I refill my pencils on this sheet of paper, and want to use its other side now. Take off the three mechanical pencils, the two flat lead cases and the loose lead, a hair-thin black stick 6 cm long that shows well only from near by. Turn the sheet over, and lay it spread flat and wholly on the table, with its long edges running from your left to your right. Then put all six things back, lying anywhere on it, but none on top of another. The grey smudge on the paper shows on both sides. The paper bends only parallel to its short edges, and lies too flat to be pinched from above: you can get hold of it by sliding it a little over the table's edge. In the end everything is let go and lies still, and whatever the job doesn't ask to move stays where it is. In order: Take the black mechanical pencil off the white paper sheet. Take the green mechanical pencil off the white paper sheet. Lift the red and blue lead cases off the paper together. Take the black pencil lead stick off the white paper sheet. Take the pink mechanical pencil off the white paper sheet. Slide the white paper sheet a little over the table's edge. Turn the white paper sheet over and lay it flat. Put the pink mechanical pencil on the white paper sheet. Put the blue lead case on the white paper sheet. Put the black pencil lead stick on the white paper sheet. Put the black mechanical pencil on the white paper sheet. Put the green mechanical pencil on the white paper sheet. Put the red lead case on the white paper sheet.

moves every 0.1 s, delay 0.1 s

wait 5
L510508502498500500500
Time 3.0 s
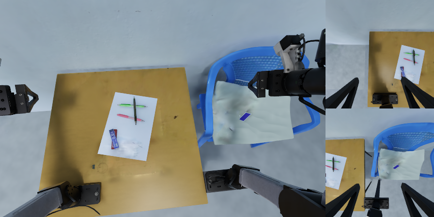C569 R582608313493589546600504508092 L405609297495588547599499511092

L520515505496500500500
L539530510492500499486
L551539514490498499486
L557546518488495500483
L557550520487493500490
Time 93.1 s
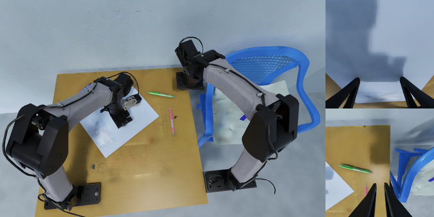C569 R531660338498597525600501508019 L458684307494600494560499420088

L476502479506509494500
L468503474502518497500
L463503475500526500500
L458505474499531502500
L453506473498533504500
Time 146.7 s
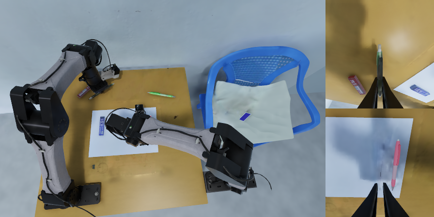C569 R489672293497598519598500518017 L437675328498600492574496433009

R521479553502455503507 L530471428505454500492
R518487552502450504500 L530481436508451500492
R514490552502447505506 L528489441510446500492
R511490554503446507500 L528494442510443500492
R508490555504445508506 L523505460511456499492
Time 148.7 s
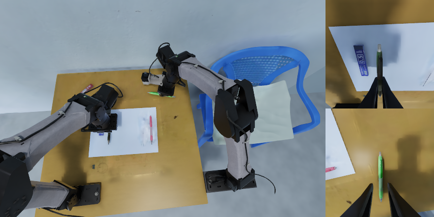C569 R506676339475597501518504598033 L450677293499600499600501505009

R500498502
R500498502
R500498501
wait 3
R501504501501500500500 L500508499
R502510501502499500500 L500515499
R502514501 L500518500
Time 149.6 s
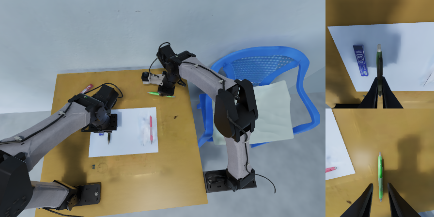C569 R506677339474597501518503598033 L450678292499600499600501505009

R503519500 L501517502
R503517500 L501515503
R502517500 L501514502
R503516499 L500512501
R503516498 L500510500
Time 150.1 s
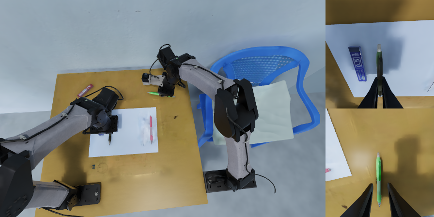C569 R506679340473596503517502598033 L451681293500600501600500505009

R504515497 L499509499
R503514497 L499509499497500501492
R504514496 L499509498497500501492
R504514496 L499507499
R504514496 L499503500
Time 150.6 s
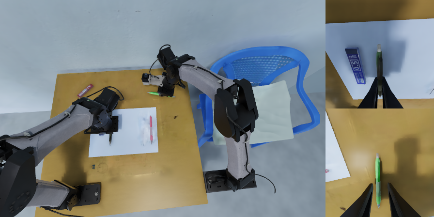C569 R506680340473596503517502599033 L451683293500600499600500505009

R503511497
R502509499
R502506499
R502504499
hold
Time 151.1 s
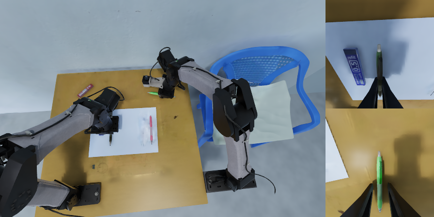C569 R506682339474596502517503599033 L451683293500600498600500505009

hold
hold
hold
R501500501500500499467 L500500500500500500517
R501500501500500499467 L500500500500500500517
R501500501500500499487 L500500500500500500513
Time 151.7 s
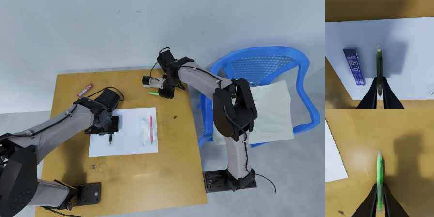C569 R506683339474596502517503599009 L451683293500600498600500505024

R501499501500500499492
R501499501500500499492
R501499501500500499492
R500481500 L500485500
R498463499 L499469501
R491454488500509500492 L489455515500506500500
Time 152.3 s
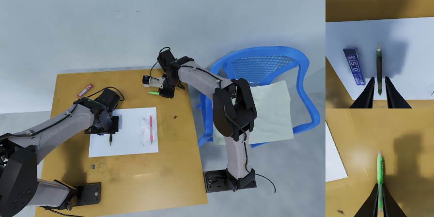C569 R506679341474597503517501598009 L451681293499600498600501504024

R486452475499517501492 L479445529501513500500
R480461459499530501492 L464456543501520500507
R471466450500539502492 L455475545498526502507
R468475448501545502492 L452493544495531503508
R466481455503550504492 L453501544494534503505
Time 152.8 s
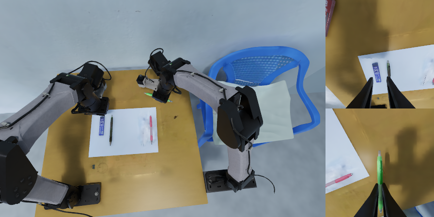C569 R499672325480598506543503590009 L439670313501600502599499487033

R467483460504553504492 L455497547496535502506
R468482462506555505492 L455494550497535502500
R467480463507556506492 L456497549497536501507
R469481461507556506492 L456501547496538502505
R473484464506557505492 L465513530495529502500
